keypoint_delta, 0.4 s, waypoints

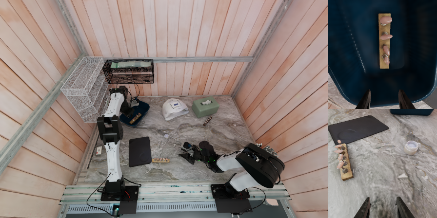R 113 832 330, -79 48 37, 42 -1 91, 36. L -258 772 585, 5 100 7, 78 0 -62, 38. Camera 871, 0 77 64, 100 0 0

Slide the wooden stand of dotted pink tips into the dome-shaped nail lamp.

R478498500494491437463492446 L500500500504500497496500503
